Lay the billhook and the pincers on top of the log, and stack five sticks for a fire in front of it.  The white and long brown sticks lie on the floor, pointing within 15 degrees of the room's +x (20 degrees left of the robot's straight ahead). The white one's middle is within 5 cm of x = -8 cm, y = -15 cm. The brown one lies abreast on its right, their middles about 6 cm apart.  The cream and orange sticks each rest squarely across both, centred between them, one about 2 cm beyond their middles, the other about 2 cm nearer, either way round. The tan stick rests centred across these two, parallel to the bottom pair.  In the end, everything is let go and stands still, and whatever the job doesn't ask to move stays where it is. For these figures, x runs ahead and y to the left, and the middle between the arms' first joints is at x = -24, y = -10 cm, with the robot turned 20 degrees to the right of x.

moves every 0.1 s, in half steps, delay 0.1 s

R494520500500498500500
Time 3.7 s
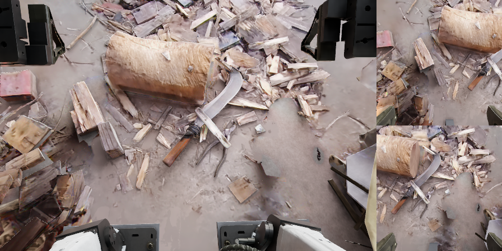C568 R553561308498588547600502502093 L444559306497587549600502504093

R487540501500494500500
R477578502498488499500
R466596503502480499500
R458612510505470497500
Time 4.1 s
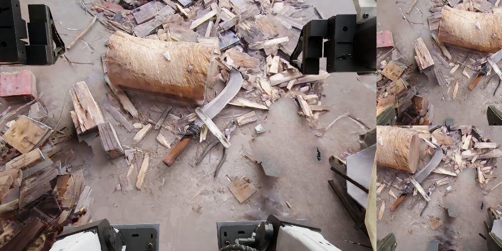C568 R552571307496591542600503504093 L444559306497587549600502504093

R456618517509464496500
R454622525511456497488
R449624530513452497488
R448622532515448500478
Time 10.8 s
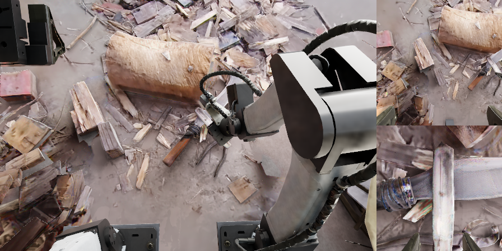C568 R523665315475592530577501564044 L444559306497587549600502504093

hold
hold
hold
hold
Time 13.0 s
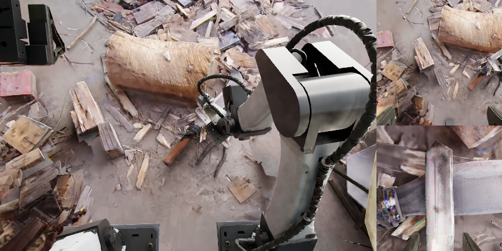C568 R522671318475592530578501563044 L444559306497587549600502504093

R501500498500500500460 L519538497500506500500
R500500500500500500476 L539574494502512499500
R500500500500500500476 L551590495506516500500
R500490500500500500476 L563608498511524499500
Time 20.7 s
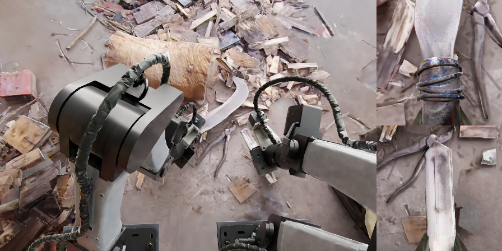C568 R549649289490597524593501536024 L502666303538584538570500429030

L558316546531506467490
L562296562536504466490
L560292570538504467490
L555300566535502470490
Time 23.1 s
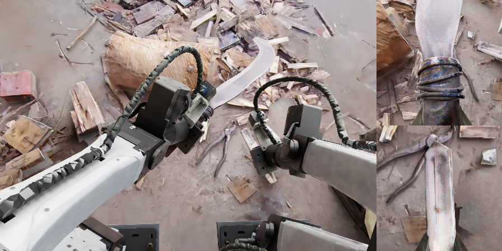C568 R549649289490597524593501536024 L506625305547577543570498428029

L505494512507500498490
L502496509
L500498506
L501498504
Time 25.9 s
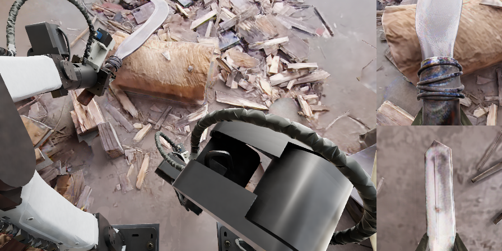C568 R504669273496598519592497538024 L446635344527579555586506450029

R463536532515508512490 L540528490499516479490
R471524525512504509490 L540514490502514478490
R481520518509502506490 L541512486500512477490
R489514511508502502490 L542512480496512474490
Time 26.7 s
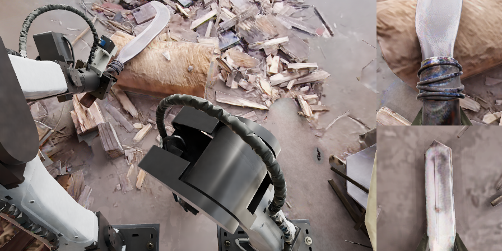C568 R499675277490596525594501534024 L445640346527578557585509448029

R503508503 L543508472490510475490
R502508501 L543508472492510475490
R501504502 L538508475491510479490
L530504479492508481490
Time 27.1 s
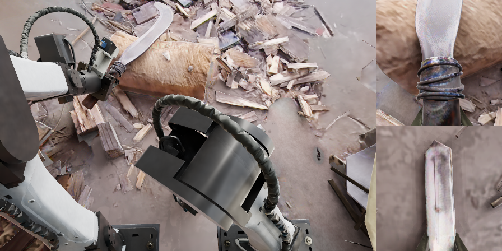C568 R500676277491596526594499533024 L447641345531577556584505446029

L521500489495506486490
L514496495498504491490
L508494500
L504496501
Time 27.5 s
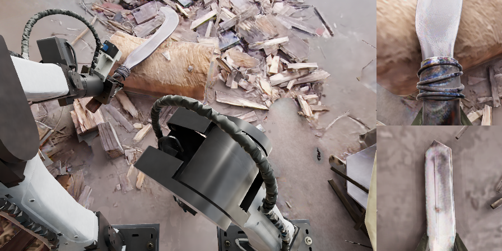C568 R500676277492596526594499533024 L450641342537577553583499444029

L499496502
L497496503
L497496503
L499496504
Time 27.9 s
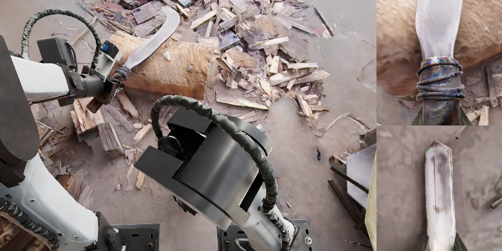C568 R500676277492596526594499533024 L451641342538576552583497444029

L499496504
L498496506
L497496505
L497496505
L497496505
R501500498500500500520 L496506501499500502490
R501500498500498500520 L494516498499500504490
R501498498500500500518 L489530489492500506490
L483540479489500510490
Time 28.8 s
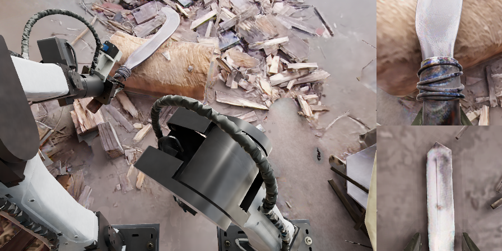C568 R500676277492596526594499533043 L451642342538577552582497444029

R501490498 L478544474486500513532
R501480498 L473542470483498516532
R501460498 L471540468481496516527
R498438499 L469568436466490518500
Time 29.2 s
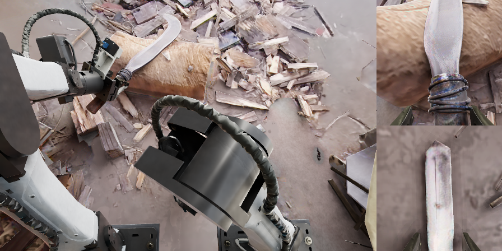C568 R500675277492596526594499533043 L451639346541572556580501440060

R503406505499510502500 L471572420456488517500
R514386504499520498500 L470564420456486517500
R552388524497546495500 L470536420456486517500
R585402545496566491500 L471510420456484517500
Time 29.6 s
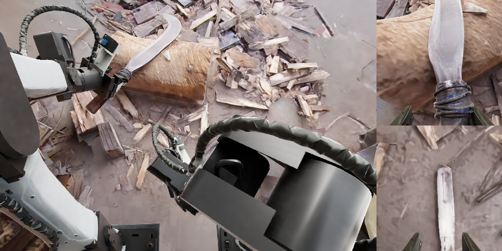C568 R497660280488595530596503529043 L451637347542571557579503438060

R622444572495586486500 L477480391447480521500
R636476579495594486500 L485468362438476523500
R633494585497592489505 L498506305418466528500
R624500593500586494505 L502554265402456534500
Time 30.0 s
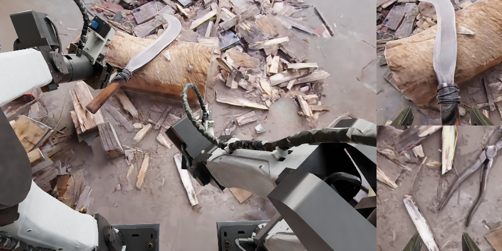C568 R513650292503595532599501486044 L451619344539570560580507440060

R606510592501566496500 L518622236385450538489
R592518589503548497500 L518664221375446541489
R558530561503526497500 L513686232376444546488
R530536543504510499500 L505688245382444554494
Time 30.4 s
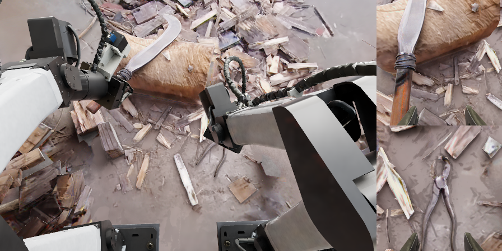C568 R532655307518595525585498448048 L465623319529587539586494450047

R509522527 L495684269401450554500
R502506523506496500500 L481676292417456557500
R498494522508498500500 L451656332434464553500
R499492518 L432628374451472551500
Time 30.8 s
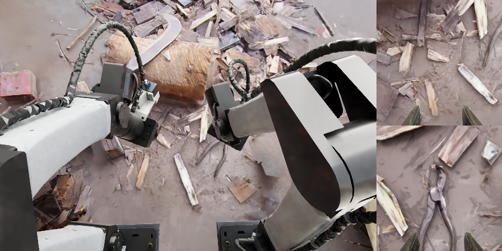C568 R532658308518595526585498448048 L475641300522596515591485462044

R501492513 L421586407464480549500
R501494511 L419562414469488548500
R501494511 L419548406467490547500
R502494509 L417548397462492548500
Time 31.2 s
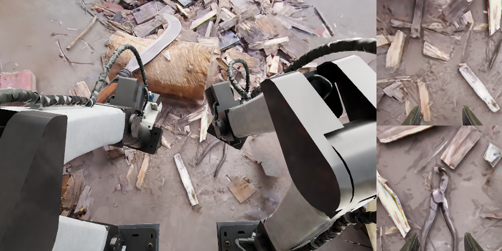C568 R532658309517595527585499448048 L477648300520597515594485469044

R502496507 L418548389461492547500
R503496503 L416550387459494547500
L420544394461494546500
L430528419468496541500
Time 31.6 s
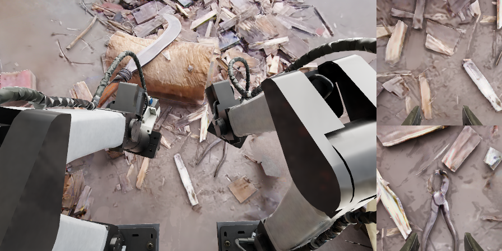C568 R532658310518594528586499448048 L474652295517598510595487471044

L440514445478498536500
L450506464486498531500
L458504472489500526500
L467502477491500520500
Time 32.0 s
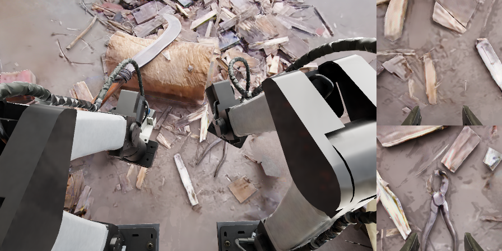C568 R533658310518594528585499448048 L470654289508600502596493473044

L473502485494500515500
L483500493497500510500
L490500497500502506500
hold
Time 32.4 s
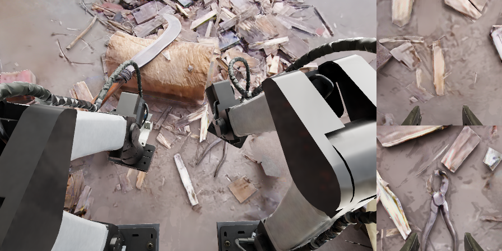C568 R533658310518594528585499448048 L467654286501600498596498473044

hold
L503498505
L503498505
L503498505
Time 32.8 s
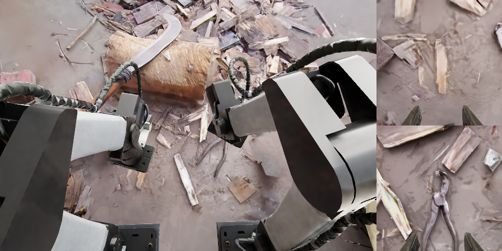C568 R532657310518594528585499448048 L466654286500600498596500473044

L503498505
L503498505
L503498505
L503498505
L503498505
R502520507 L503498505
R505538514 L501498504
R511568521498502499500 L501498504
R514592524498504499500 L501498504
R511588521
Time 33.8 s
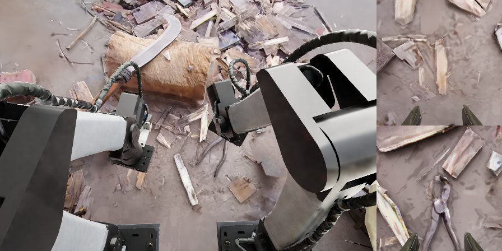C568 R534662312519594527585499447048 L466654286500600498596500472044

R507572520
R503550521
R501540519
R500534508
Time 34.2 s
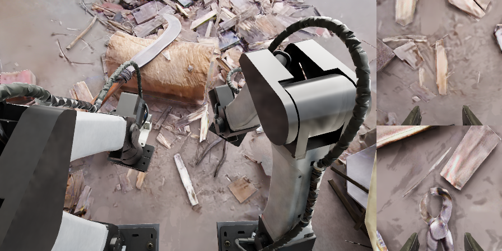C568 R536672315520594527584498446048 L466654286500600499596500472044

R500532500
R500528494
R500524492
R501522490
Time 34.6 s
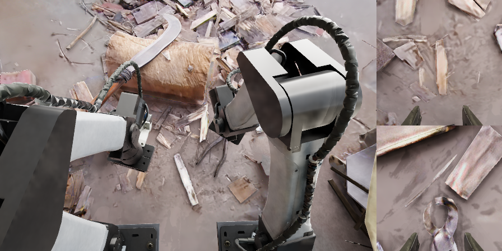C568 R536673317519594529584500446048 L466654286500600499596500472044

R499522489
R499522487494498500500
R499522487494498500500
R500518485494498500500
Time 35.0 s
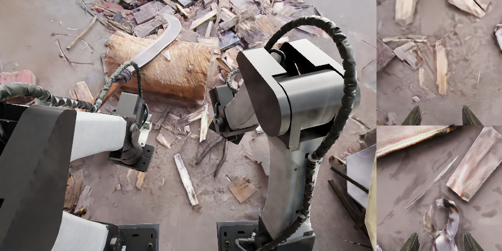C568 R536674318519594529584499446048 L466654286500600499596500472044

R498510491
R497504495
R497502497
R497502497
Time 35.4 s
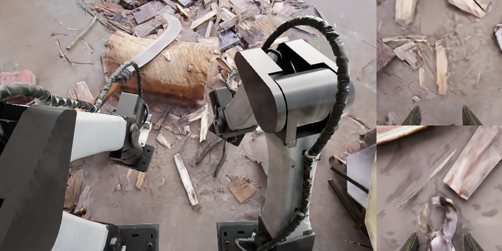C568 R536676316519594527584498446048 L466654286500600499596500472044

R499502496
R499502496
hold
hold
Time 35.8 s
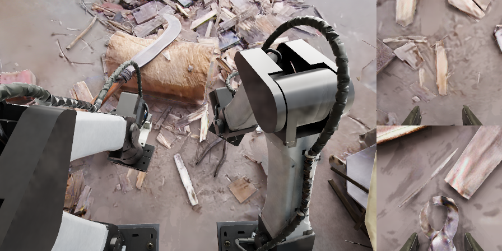C568 R536676316519594527585499447048 L466654286500600499596500472044

hold
R501502498500500500460
R501502498500500500460
R501500498500500500471
R501496496500500500479
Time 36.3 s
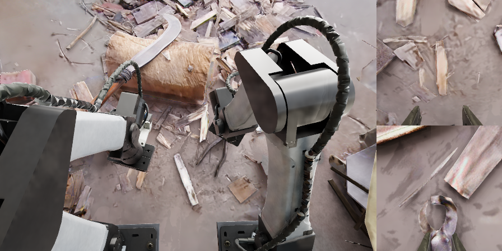C568 R536676316519594527584499446022 L466654286500600499596500472044

R501488496500500500479
R501478496500500500479
R501456496
R501432496
R500388506
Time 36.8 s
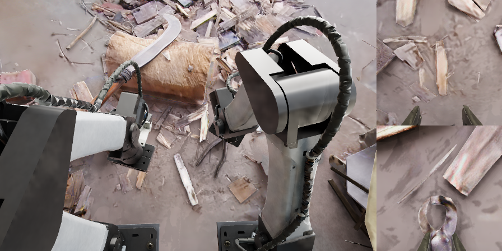C568 R535675315518595526584499446022 L466654286500600499596500472044

R501356513
R496334522505498495490
R490328528503498495490
R480330544504496491490
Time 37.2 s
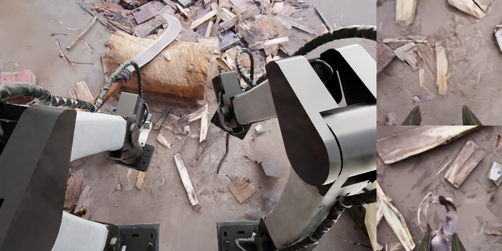C568 R535656317517595528584501446022 L466654286500600499596500472044

R472332552507496489490
R463340561508494486490
R462344564508494486490
R453364585512496485490
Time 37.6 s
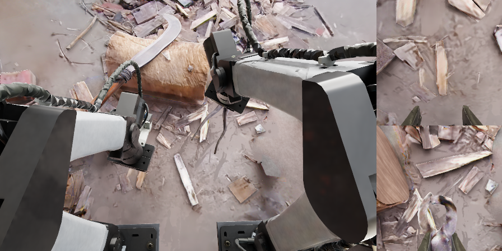C568 R528634328517593531587500451022 L466654286500600499596500472044

R444386601515498483490
R435434613513498483490
R430470616508498484490
R431484620510500484490
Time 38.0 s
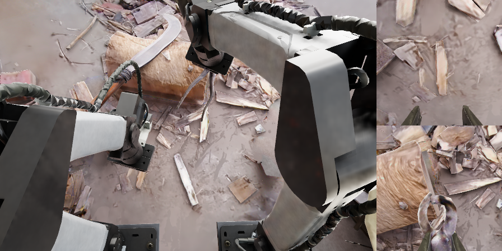C568 R516620346519591538590499455022 L466654286500600499596500472044

R429480626514500487490
R437486620515502490490
R445494607515504491490
R469506568510506492490
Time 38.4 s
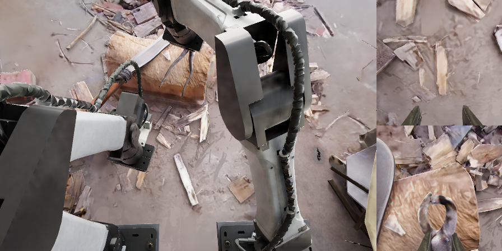C568 R503625366521589540591497458022 L466654286500600499596500472044

R490514537508506492490
R506496510506506491490
R506474510510506494490
R503462513514506495490
